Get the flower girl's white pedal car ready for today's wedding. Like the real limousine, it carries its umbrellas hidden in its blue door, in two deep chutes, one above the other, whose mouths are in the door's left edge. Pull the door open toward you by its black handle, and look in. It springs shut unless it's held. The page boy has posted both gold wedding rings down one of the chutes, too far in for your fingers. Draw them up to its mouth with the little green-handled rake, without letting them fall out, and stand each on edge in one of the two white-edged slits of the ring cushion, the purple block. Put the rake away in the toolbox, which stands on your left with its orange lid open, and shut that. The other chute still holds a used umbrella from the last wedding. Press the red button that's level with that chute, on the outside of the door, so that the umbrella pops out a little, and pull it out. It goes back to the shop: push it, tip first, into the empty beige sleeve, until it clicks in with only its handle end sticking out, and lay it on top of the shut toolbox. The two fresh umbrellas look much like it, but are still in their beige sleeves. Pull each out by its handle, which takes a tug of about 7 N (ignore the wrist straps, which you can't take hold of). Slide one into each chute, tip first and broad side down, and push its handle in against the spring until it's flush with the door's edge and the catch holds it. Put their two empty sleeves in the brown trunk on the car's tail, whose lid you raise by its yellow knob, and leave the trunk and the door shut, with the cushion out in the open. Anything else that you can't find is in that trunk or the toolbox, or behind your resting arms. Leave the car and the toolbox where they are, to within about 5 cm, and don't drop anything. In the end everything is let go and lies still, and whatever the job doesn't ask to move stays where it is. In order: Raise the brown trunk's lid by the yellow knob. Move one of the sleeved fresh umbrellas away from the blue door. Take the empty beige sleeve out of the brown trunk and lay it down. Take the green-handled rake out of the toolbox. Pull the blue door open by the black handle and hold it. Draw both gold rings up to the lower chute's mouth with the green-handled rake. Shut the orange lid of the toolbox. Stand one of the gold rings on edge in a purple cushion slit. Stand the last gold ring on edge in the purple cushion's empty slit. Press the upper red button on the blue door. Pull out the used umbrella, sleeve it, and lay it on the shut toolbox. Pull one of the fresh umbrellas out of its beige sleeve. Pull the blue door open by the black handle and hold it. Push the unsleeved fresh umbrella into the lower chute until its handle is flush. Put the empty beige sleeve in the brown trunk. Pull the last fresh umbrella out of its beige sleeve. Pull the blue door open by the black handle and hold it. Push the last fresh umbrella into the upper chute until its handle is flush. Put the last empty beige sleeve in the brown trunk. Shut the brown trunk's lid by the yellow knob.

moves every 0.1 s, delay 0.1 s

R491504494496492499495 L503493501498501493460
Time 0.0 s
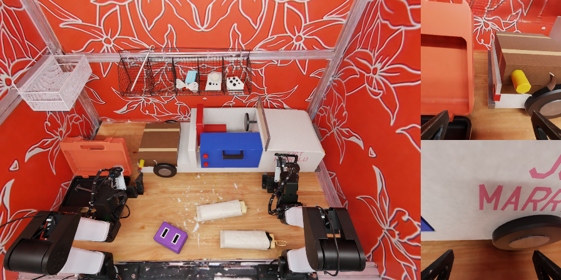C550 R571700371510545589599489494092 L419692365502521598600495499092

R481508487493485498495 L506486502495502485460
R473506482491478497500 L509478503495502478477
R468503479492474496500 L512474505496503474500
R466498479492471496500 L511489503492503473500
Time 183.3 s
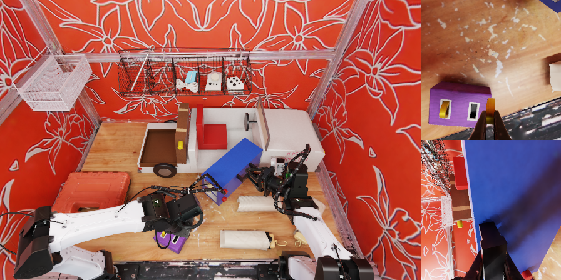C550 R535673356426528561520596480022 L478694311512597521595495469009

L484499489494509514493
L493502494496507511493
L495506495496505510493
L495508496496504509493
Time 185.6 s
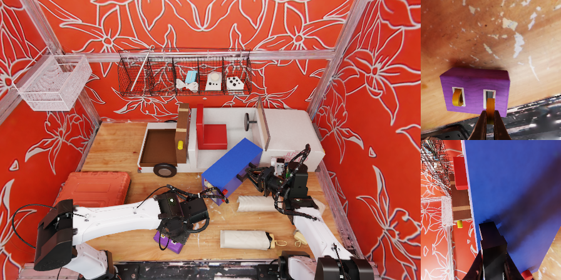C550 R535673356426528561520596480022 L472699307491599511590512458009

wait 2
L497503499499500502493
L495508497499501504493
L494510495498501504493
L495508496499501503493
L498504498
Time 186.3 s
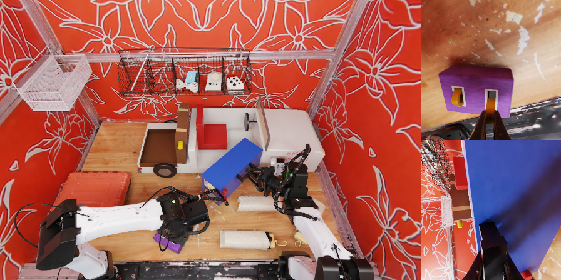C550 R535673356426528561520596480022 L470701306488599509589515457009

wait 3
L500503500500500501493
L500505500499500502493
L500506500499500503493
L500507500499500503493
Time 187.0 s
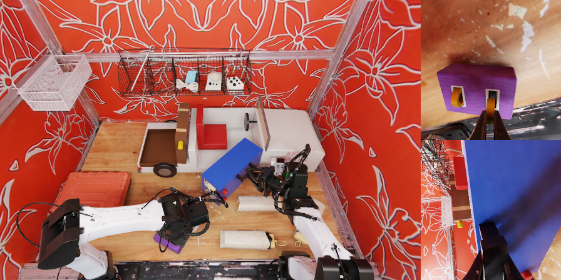C550 R535673356426528561520596480022 L470703305486599508589517457009

L499507500
L499507501
L499505501
L499503501
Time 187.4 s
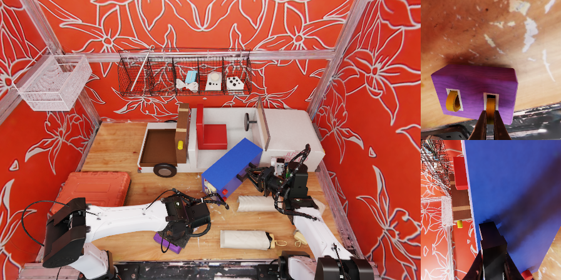C550 R535673356426528561520596480022 L470705305484598508588517456009

L499502501
L499502500
L499502501
L499502501
L499502500
L499501500
L499501500
L499501500
L498501500
L498501500
L499501500
L499501500499500501515
L499501500499500501515
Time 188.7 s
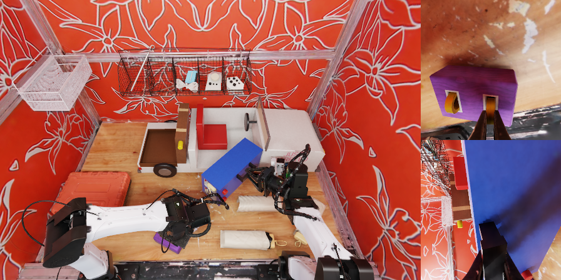C550 R535673356426528561520596480022 L470705305484598508588517456009

L499501500500500501512
hold
hold
hold
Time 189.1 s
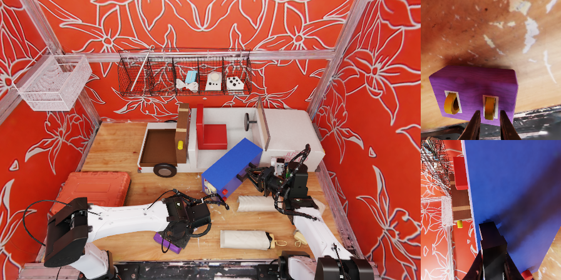C550 R535673356426528561520596480022 L470706305484598508588518456022

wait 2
L498482503501499501500
L497464505502498501500
L510461514509497496478
L523465522517496490478
L529474526522496487493
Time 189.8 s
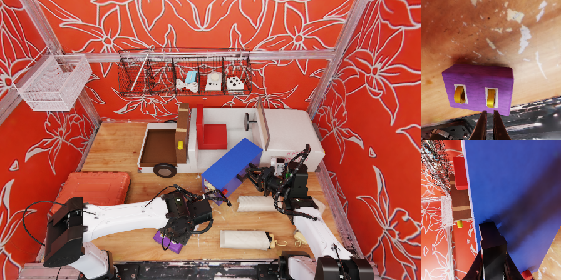C550 R535673356426528562520596480022 L472699307484598510588519457004

L536478528525496485500
L544478532528496482500
L549476534530495480500
L550474533530495480500
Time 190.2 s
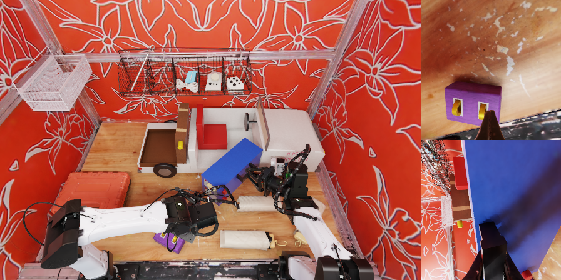C550 R535673356426528562520596480022 L479696312493595530590519461000

L550473532530495480500
L548471531530495480500
L547469529530495479500
L545466527530495479500
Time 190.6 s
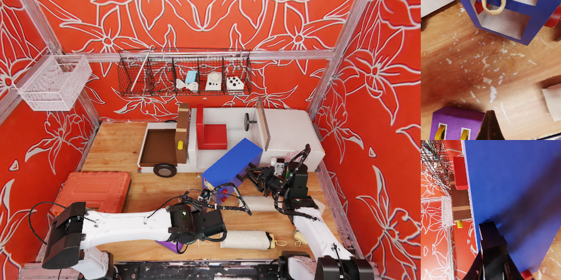C550 R535673356426528562520596480022 L491692318505585553593517466000

L544465525531495479500
L541466522531495481500
L537467520531495481500
L534466517531496481500
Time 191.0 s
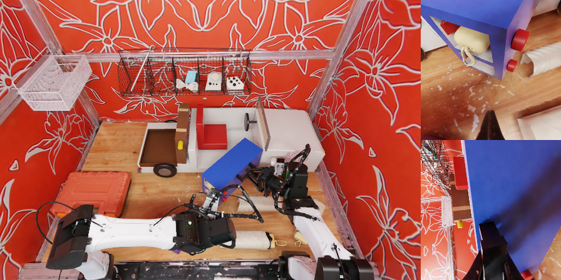C550 R535673356426528562520596480022 L503685323516566573595511470000

L532464515530496481500
L530469517526496484500
L527474518521496486500
L519481516515496490500
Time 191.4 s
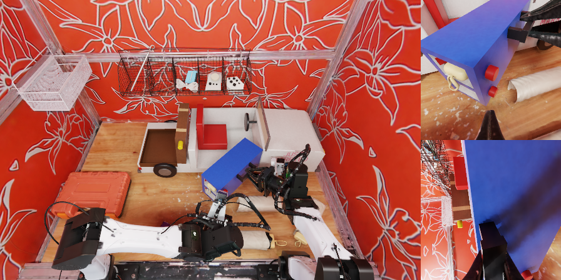C550 R535673356426528562520596480022 L511680326522544587596506472000

L514485515509498493500
L511487514505499494500
L510489513503499495500
L510492514502499496500
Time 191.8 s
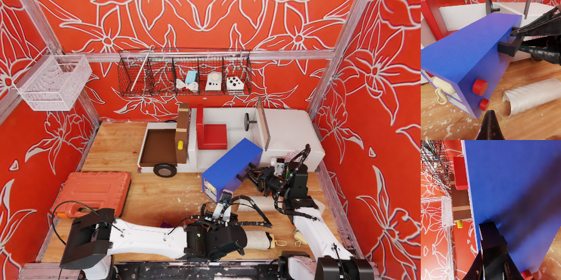C550 R535673356426528562520596480022 L515679328524537590596506472000

L511493513501500496500
L514491513501501495500
L515488512500501494500
L514487509500501494500
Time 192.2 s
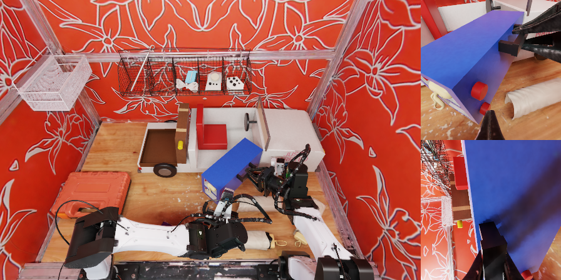C550 R535673356426528562520596480022 L516681331523537590596508472000

L512487507500500494500
L509488506501500494500
L508490506501500494500
L507491506501500495500
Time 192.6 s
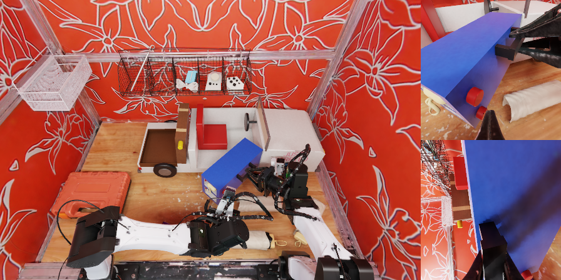C550 R535673356426528562520596480022 L517680331524537590596507472000

L507491506501500495500
L507491506500499495500
L507491506500499494500
L507491506500499494500
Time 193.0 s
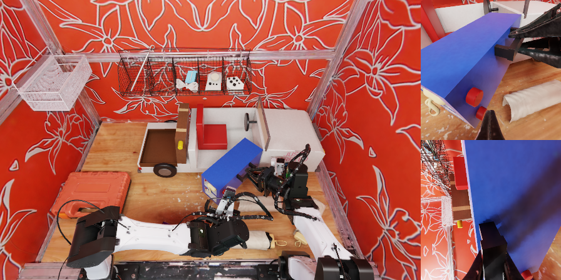C550 R535673356426528562520596480022 L517680331524537590596508471000

L506491506500499494500
L506490506500499494500
L506490506500499494500
L506490506500499494500
L506491506500499494500
L506490506500499494500
L506491505500500495500
L506492504501500495500
L506492504501500495500
L506492504501499495500
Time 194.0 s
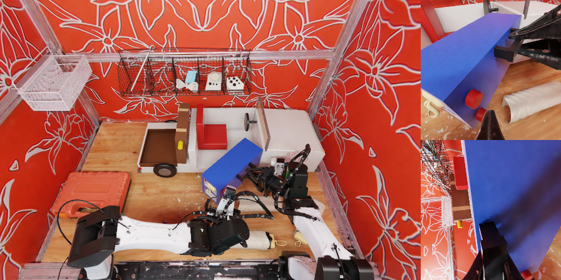C550 R535673356426528562520596480022 L518679332524537590596507471000

L505492504501499495500
L505493504501499496500
L505493504501499496500
L505492504501499496500
L505492504501499495500
L505492504501499495500
L504492504501499495500
L504492504501499495500
L505492504501499495500
L505492504501499495500
L504492504501499495500
L504492504501499495500
L505492504501500495500
L505492504501500495500
L504492504501499496500
L504493504500499496500
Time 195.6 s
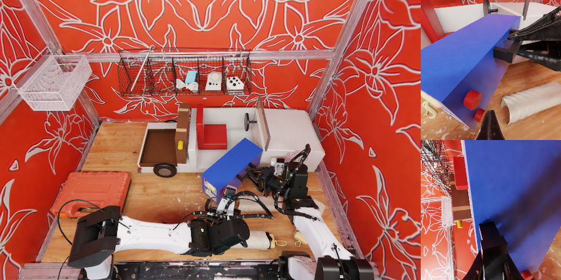C550 R535673356426528562520596480022 L518679332524537590596506471000

L504493504500499496500
L504493504500499496500
L504493504501500496500
L503493504501499496500
L503493504500499496500
L503493504500499496500
L503494504500500497500
L503493504500499496500
L503493504501499496500
L503493504501499496500
L503493504501499496500
L503493503501499496500
L503493504501499496500
L503493503501499497500
L503494503500499497500
L497488509501499495500
L491483515502499493500
L482483519504495495500
L475482520506492498500
